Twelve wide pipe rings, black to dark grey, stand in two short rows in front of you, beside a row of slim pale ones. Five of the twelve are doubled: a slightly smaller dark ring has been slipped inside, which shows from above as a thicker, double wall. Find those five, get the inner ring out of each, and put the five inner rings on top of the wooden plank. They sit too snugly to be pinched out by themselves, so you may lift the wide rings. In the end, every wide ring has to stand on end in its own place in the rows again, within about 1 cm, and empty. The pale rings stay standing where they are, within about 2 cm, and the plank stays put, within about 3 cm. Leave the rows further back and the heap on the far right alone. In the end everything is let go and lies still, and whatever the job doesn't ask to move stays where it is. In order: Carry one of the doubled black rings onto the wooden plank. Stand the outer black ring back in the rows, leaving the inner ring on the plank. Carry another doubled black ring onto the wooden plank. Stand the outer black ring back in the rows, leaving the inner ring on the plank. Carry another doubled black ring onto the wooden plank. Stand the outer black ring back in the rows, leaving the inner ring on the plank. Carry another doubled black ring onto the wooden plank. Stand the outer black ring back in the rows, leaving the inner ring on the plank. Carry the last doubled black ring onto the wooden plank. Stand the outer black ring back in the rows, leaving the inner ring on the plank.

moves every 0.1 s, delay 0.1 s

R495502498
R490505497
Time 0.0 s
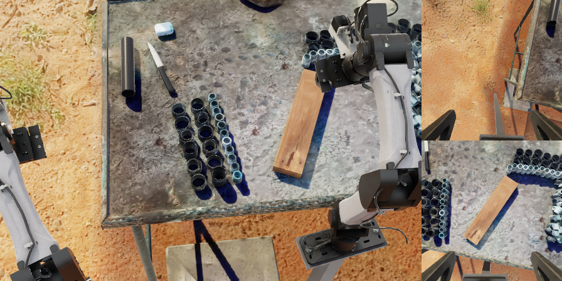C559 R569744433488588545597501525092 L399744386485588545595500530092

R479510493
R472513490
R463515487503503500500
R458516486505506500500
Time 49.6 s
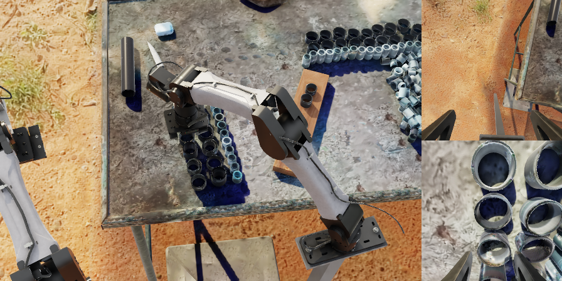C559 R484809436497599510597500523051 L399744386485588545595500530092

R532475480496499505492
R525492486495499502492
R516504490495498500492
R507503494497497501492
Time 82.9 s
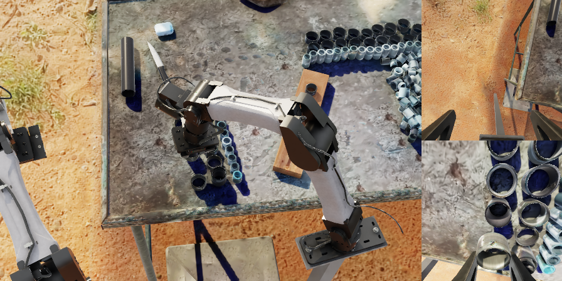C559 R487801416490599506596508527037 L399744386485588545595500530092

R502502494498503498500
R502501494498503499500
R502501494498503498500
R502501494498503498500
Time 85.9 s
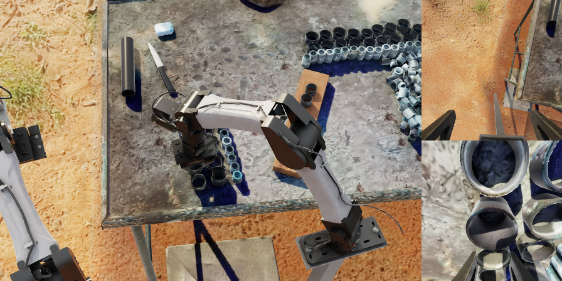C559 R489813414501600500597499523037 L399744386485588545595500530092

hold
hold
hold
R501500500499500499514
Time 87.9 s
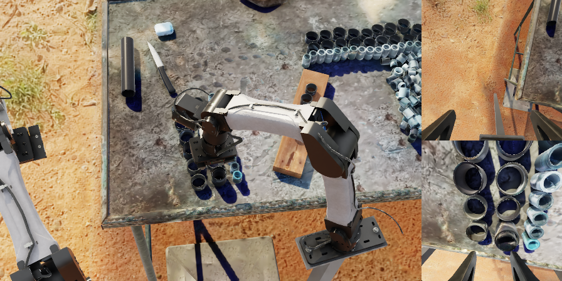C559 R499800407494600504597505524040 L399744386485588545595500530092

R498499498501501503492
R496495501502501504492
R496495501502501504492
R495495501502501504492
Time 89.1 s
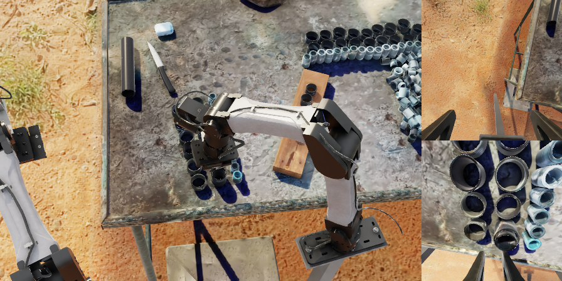C559 R499801406493600504597506524022 L399744386485588545595500530092

hold
hold
R499498501
R499498501
R499498501
R498498502
R498498502
R498499502
R499499501
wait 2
R500504500500500499500
R500509499499500498500
R502515498498500496500
R504522498497500494500
R505527497496500492500
R506531496495500491500
R506530496495500491500
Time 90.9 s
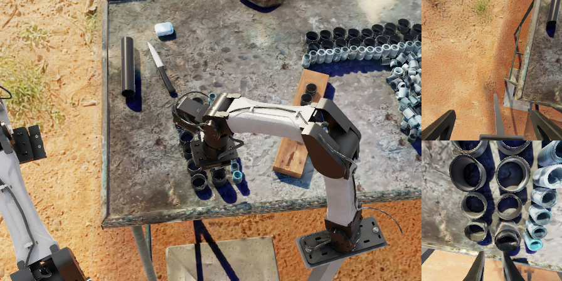C559 R499802406494600503597505523022 L399744386485588545595500530092

R506525496496500492500
R505520497497500494500
R505517497497500495500
R504516497498500495500
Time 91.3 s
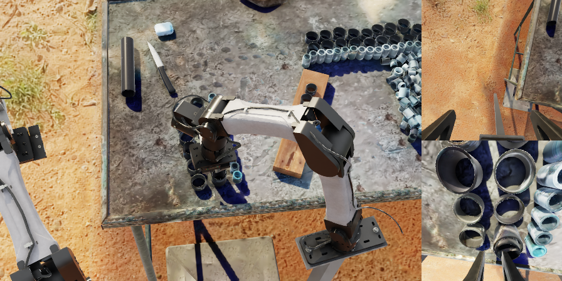C559 R499805406497600502597503523022 L399744386485588545595500530092

R505516497498500495500
R505516497498500495500
R505516497498500495500
R505514497498500495500
R504510497498500496500
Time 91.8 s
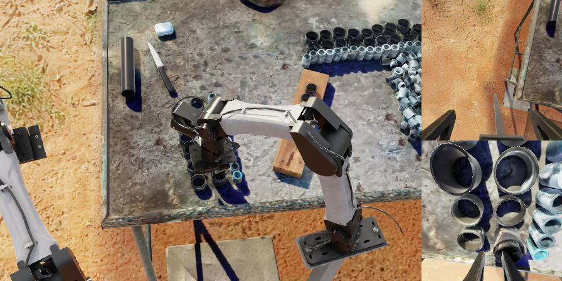C559 R499807406498600501597502523022 L399744386485588545595500530092

R504505498
R503502498
R503501498
R503501499
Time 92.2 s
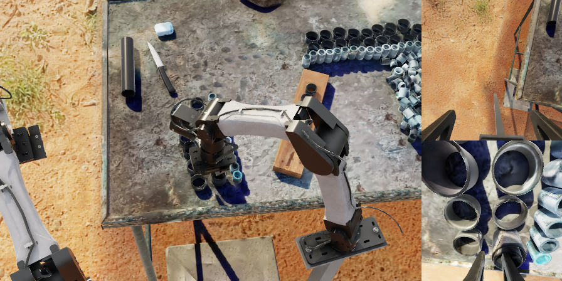C559 R500809406500600500597500523022 L399744386485588545595500530092

R503501499
R503501499
R503501499
R503501499
R503501499
R503501499
R503501499
R502501499
R502500499
hold
R501500500500500500495
R501500500500500500495
R500500500500500500492
R500499500500500500493
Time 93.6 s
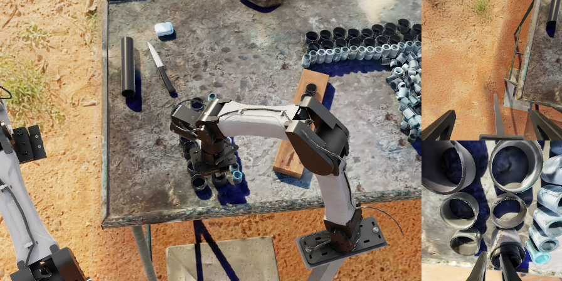C559 R500809405501600499597499523017 L399744386485588545595500530092

R500499501500500500494
R499499501500500500495
R499499501501500500495
R499499501501500500495
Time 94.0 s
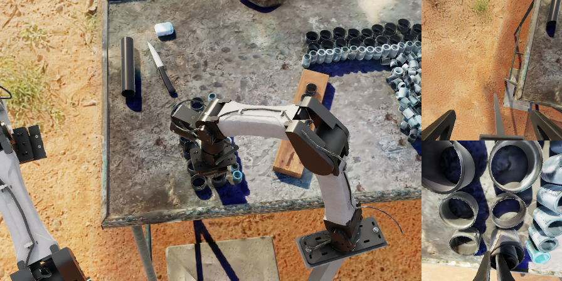C559 R500809405501600499597499523008 L399744386485588545595500530092

R499499501501500501495
R499499501501500501495
R499499501501500500506
hold
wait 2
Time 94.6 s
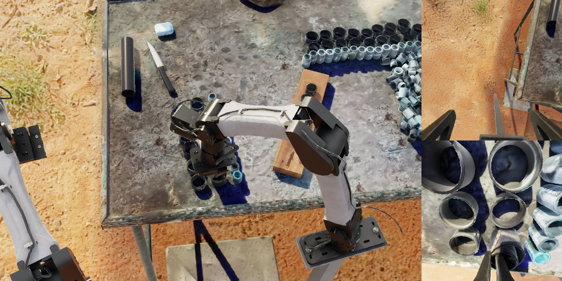C559 R500809405501600499597499523007 L399744386485588545595500530092

hold
R499493501501500502500
R500487501502500503500
R500476500503500506500
R500465500504500508500
R503455502506500511500
R506453503506500511500
R524464510505502508500
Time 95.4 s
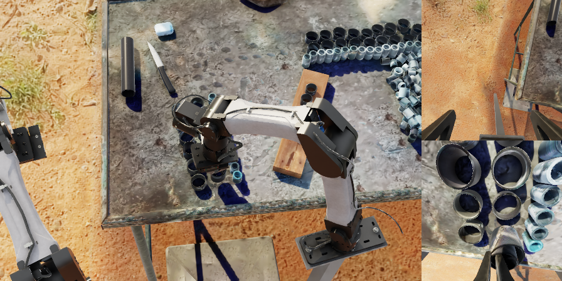C559 R500802405495600503597504523007 L399744386485588545595500530092

R542476515504503504500
R560488523503504501500
R565491527503503499500
R565493528503501499500
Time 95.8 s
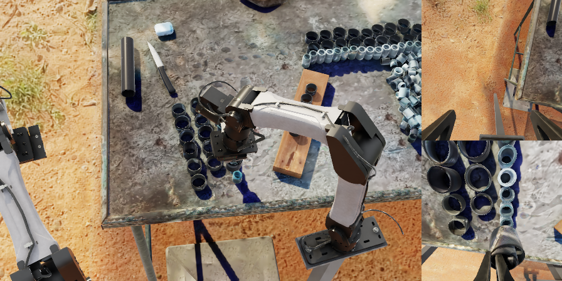C559 R513796410492599506598507516007 L399744386485588545595500530092

R564495527502499499500
R564498526501498498500
R563500524501498498500
R553505519499496498500
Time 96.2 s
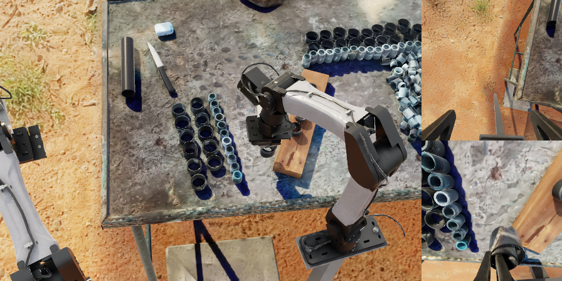C559 R535796420496600507600504507007 L399744386485588545595500530092

R545509515497495497500
R525513508496493498500
R512518503494493497500
R504516498494494498500
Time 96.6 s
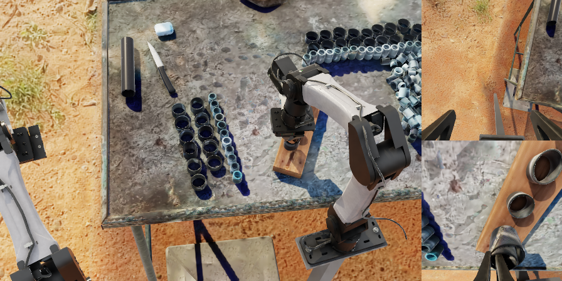C559 R548799425499600504600500506007 L399744386485588545595500530092

R501510499497495499500
R501503500500496501500
R500501500500497501500
R501502500500497501500
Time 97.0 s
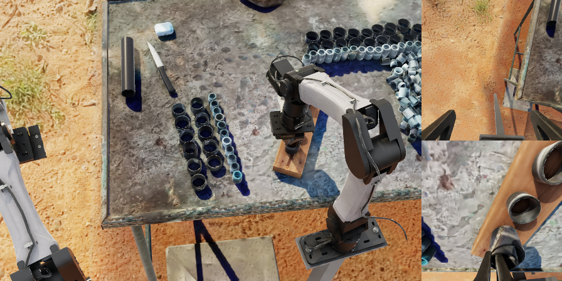C559 R549802425501600499600499508007 L399744386485588545595500530092

R500502500
R500503500
R499502501500498501514
R499501502500499501509
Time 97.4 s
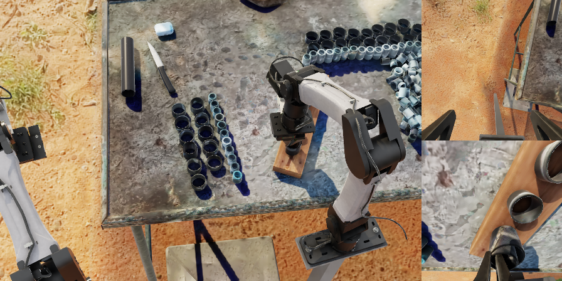C559 R549803424502600499599498510009 L399744386485588545595500530092

R498501503
R498501503
R498501503
R498500502
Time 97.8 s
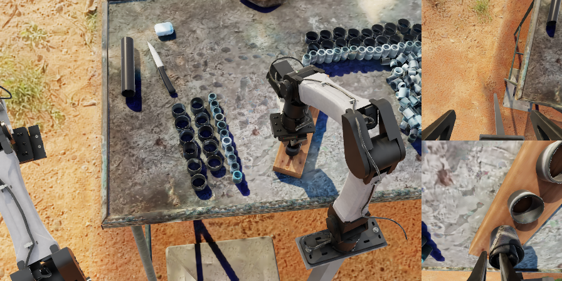C559 R549803424502600498599498511016 L399744386485588545595500530092

R498500502
R498493503503501502500
R498486504506501504500
R498479504509501505500
R497472505512501506500
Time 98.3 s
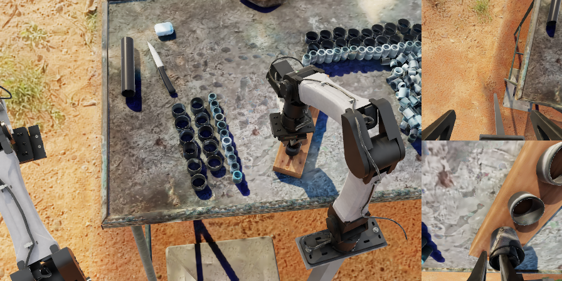C559 R549803425501600500599499511016 L399744386485588545595500530092

R500473504512500506500
R503478504510500505500
R507490502505500503540
R510498501502500501540
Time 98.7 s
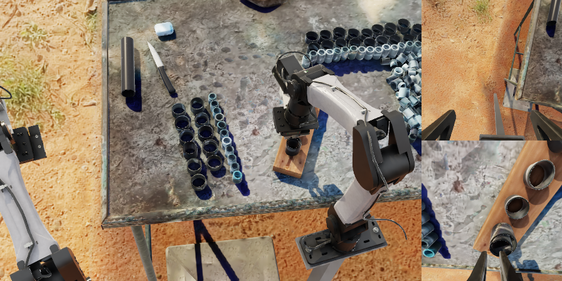C559 R549796426497600509599502511025 L399744386485588545595500530092

R508506499499500500532
R505510499497499499512
R502514498495499499500
R501519497493499498500
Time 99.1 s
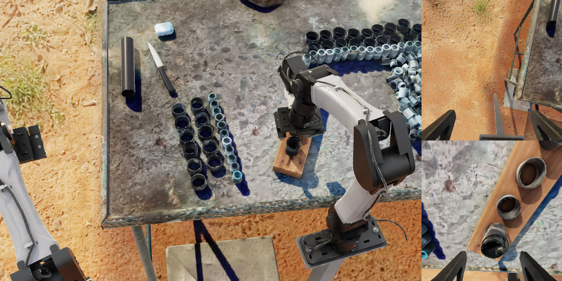C559 R552798426498600507599501510066 L399744386485588545595500530092

R501518496493500498495
R501514496494500498495
R500508497497500499492
R500504497499500500493
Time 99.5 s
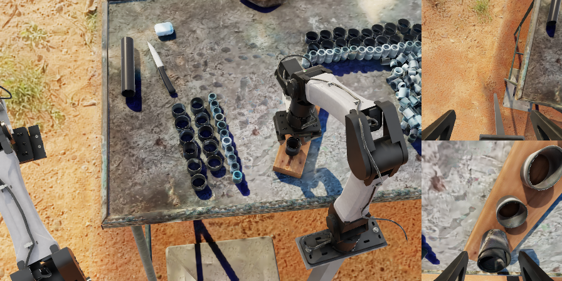C559 R552803426501600501599499511062 L399744386485588545595500530092

R500501498500500501495
R500501497
R500500498
R500500498
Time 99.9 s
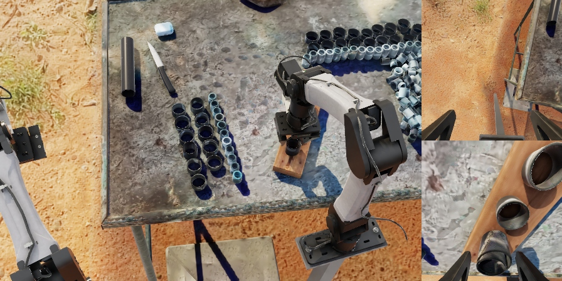C559 R553804426501600500599499511055 L399744386485588545595500530092

hold
hold
hold
hold
